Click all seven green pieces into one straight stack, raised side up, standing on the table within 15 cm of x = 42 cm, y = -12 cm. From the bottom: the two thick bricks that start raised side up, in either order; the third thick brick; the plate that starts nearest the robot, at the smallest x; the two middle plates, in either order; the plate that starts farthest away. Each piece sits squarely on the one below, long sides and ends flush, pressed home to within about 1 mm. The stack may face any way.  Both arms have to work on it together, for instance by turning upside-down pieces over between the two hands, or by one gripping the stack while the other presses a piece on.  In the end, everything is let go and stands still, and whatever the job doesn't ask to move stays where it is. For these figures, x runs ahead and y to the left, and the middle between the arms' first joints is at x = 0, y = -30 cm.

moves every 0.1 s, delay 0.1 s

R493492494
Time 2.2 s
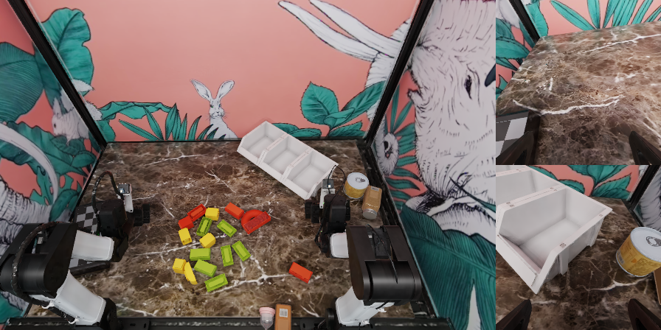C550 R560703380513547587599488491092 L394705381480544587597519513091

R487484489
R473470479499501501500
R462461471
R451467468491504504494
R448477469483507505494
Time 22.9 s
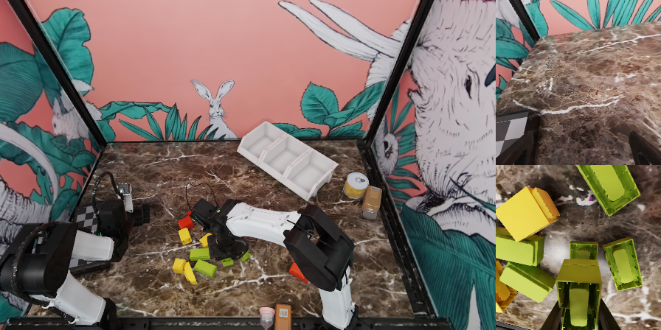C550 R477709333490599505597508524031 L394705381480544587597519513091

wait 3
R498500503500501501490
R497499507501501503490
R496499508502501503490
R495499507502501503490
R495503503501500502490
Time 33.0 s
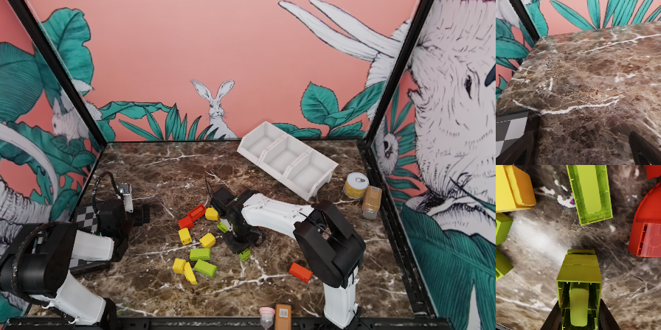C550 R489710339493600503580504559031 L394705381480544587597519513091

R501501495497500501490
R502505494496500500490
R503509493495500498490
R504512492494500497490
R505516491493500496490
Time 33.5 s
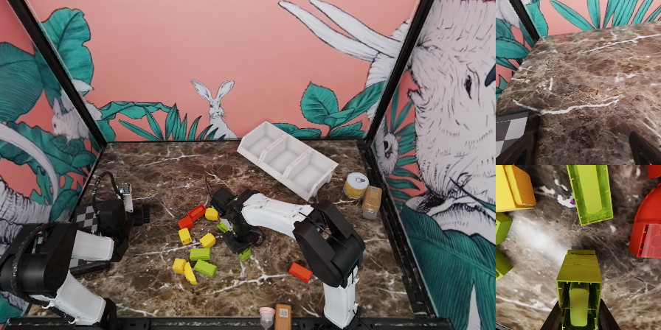C550 R489710339494600502580504559031 L394705381480544587597519513091

R506518490493500496490
R506520490493500496490
R504510492496500499490
R502499494498500502490
R502500494
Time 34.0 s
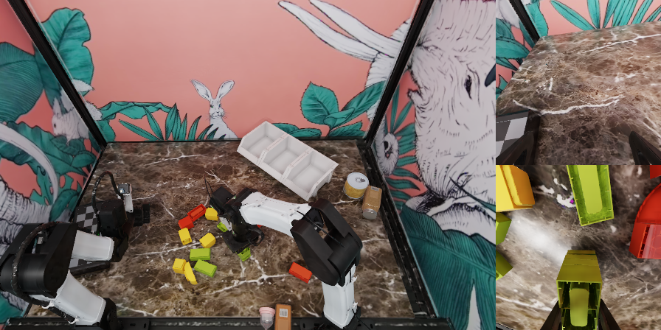C550 R489710339495600501580504559031 L394705381480544587597519513091

R502500494
R502500494
R502500494
R502500494
R502500494
R502500494
R502500494
R502500494
R502500494
R502500494
R502500494
R502500494
R504501493498500505490
R506501493497499508490
R509501491496499510490
R511500489496499510490
R509500489496499506490
R507498490497499503490
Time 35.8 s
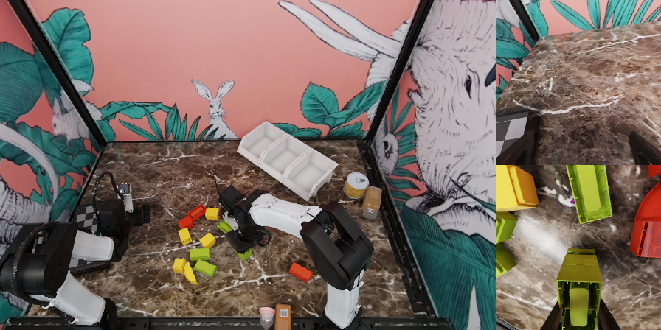C550 R491711339484599500580513559031 L394705381480544587597519513091

R504495491497499501490
R504494491
R504493491
R504492491
R504498491
R504504491498499500490
R504507491498499497490
R504511490498499494490
R504515491498499492490
R503518491499500490490
R503519492498500491490
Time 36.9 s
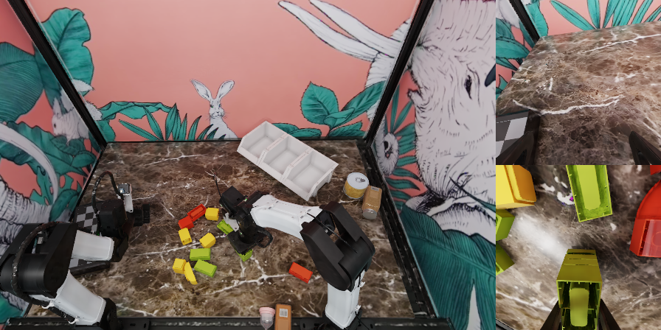C550 R491711339487599501580510560031 L394705381480544587597519513091

R502519493498500492490
R502508493497500495490
R502497493497500497490
R503497493497500498490
R503497493497500498490
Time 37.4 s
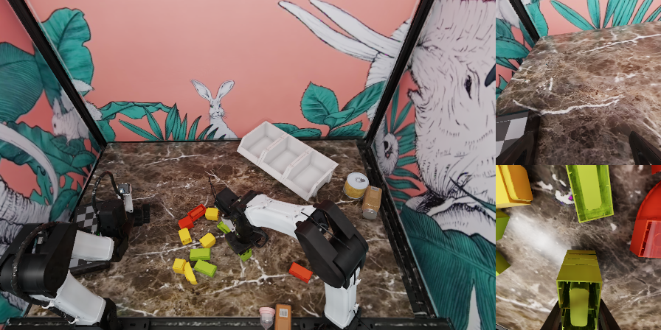C550 R490711339491600501580506560031 L394705381480544587597519513091

R502498494
R502498494
R502498494
R502498494
R502498494
R502498494
R502498494
R502498494
R502498494
R502498494
R502498495
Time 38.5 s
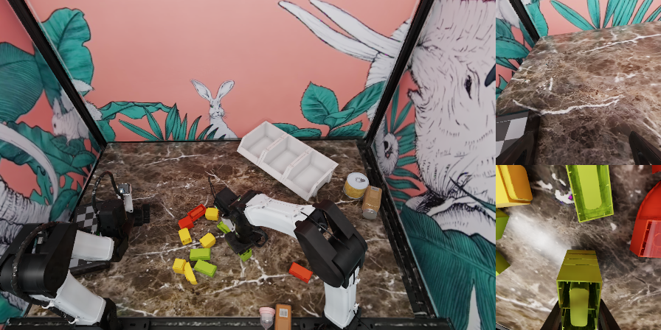C550 R491711338492600500580506560031 L394705381480544587597519513091

R501498497
R499498499
R498498501
R498497501
R498497501
R498497501
R497497502
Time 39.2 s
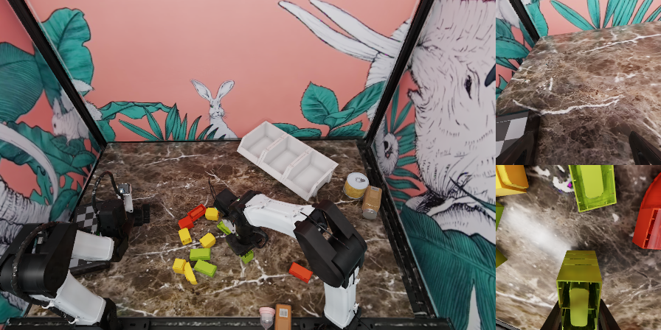C550 R492711337494600498580506560031 L394705381480544587597519513091

R497497502
R497497502
R497498502
R498505501502501502490
R499513501503501503490
R499518500503501503490
R500523500502500503490
R500526500
R500528500
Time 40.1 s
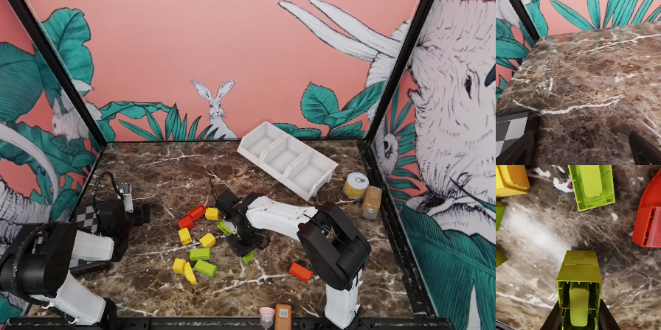C550 R492711337492600501580506560031 L394705381480544587597519513091

R500516500
R499503500
R499503501
R499504501
R498504501
R498504501
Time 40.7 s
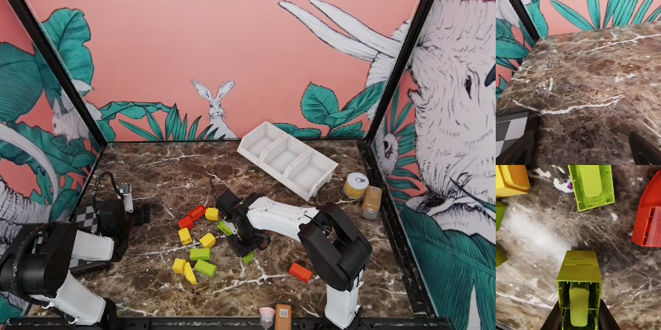C550 R492711337492600501580506560031 L394705381480544587597519513091

R498504502
R498504501
R498504501
R498504501
R498504501
R498504501
R498504502
R498504501
R499504501
R499493500501500502490
R500482500503500503490
R499463502505499506490
R498444503507499508490
R481444522507492507490
R464453542506486506490
R456472552503481502490
R460492549499479497490
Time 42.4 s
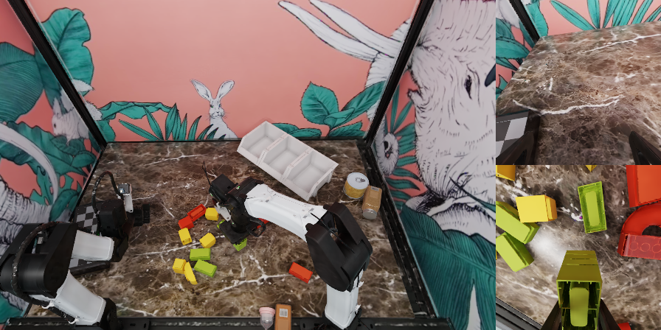C550 R481698347486599506574507567031 L394705381480544587597519513091

R481506534497484495490
R494511523497488496490
R506508512497493498490
R505504510499495500490
R502496509501497502490
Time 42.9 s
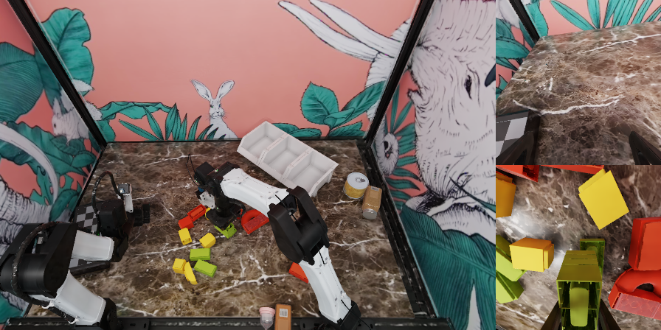C550 R477706356494600498565506576031 L394705381480544587597519513091

R499490508502498503490
R498488507502498503490
R498488507502499503490
R498489507502499503490
R499489507502499503490
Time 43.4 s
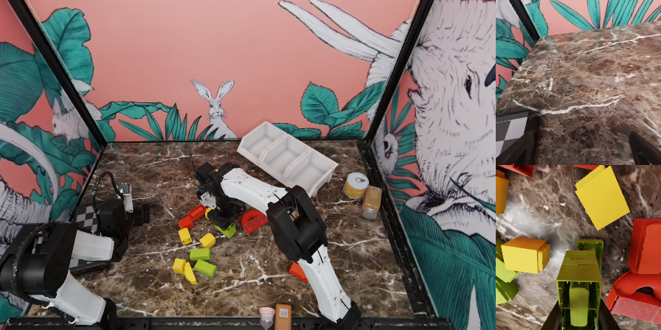C550 R477707356494600498564506577031 L394705381480544587597519513091

R499489507502499503490
R499489506502499503490
R499489506502499503490
R499489507502500503490
R499489507502500503490
R499489507502500503490
R499489507502500503490
R499491511503499504490
R500494514503499504490
R500496513503499504490
R499497512503499503490
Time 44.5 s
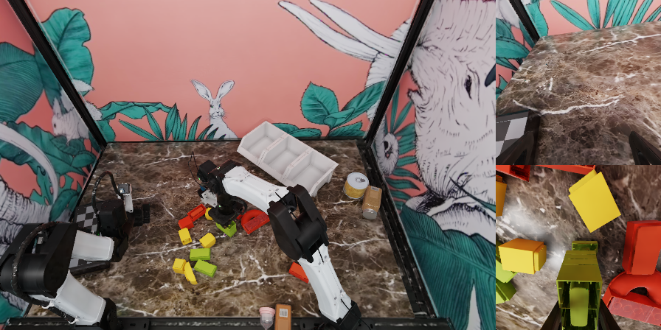C550 R478706359493600499564506577031 L394705381480544587597519513091

R497498509502499503490
R496499506502499502490
R497502504
R497503504501499501490
R499510502499499500490
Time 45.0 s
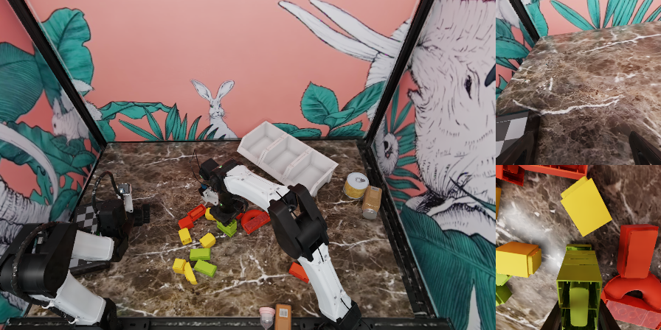C550 R478707360492600499564506577031 L394705381480544587597519513091

R501516500497499498490
R501520499497499497490
R502525498496499496490
R503528497495499496490
R505531496495499495490
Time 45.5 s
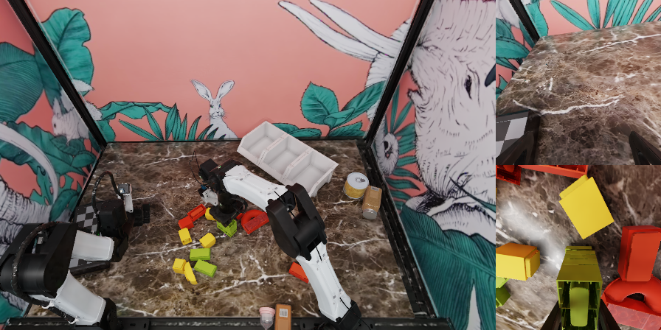C550 R478708360494600498564506577031 L394705381480544587597519513091

R502514499498499499490
R500497501502499502490
R500497501
R500498501
R500498501
hold
R500498501
hold
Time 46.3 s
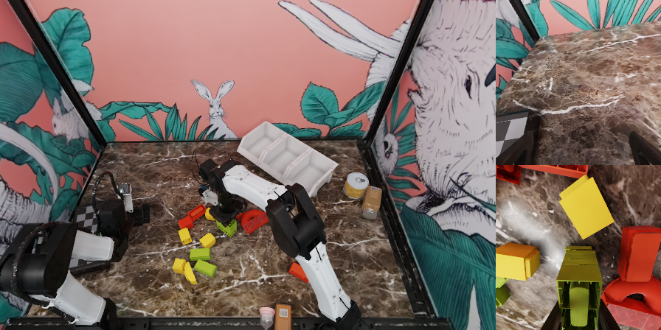C550 R478708360493600498563506577031 L394705381480544587597519513091

hold
hold
hold
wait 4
R499500499504500500490
R498500496507500499490
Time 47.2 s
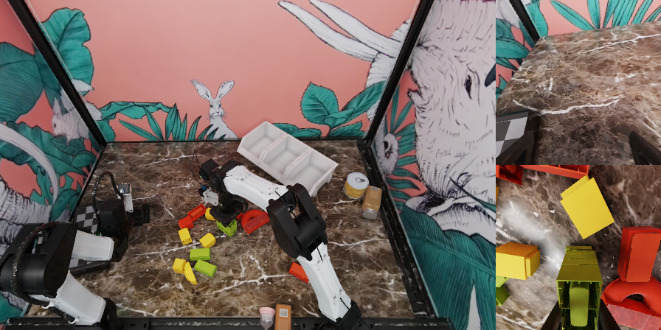C550 R478708360492600499563506578031 L394705381480544587597519513091

R498500493509500498490
R497500491509500497490
R497498492507501497490
R498496495504501498490
R499494498502502498490
